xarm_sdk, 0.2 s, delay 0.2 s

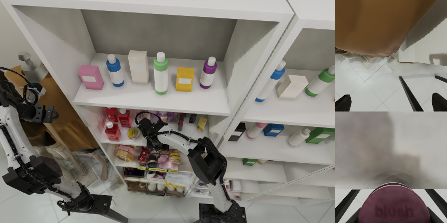R 293 10 404, 20 -1 -98, 0 -100 1, 66. L 278 477 662, 47 -2 -88, -1 -100 2, 94. Camera -110 -46 1315, 57 2 -82, 7 -100 2
right.set_servo_cartesian([292.8, 9.9, 404.0, 179.3, -11.5, 0.2])
right.set_gripper_position(597)
left.set_servo_cartesian([277.9, 477.3, 662.0, 178.6, -28.2, 0.0])
left.set_gripper_position(850)

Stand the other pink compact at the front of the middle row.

right.set_servo_cartesian([290.7, 8.5, 406.0, 179.5, -11.1, 0.3])
right.set_gripper_position(573)
left.set_servo_cartesian([277.8, 477.1, 662.3, 178.6, -28.3, 0.0])
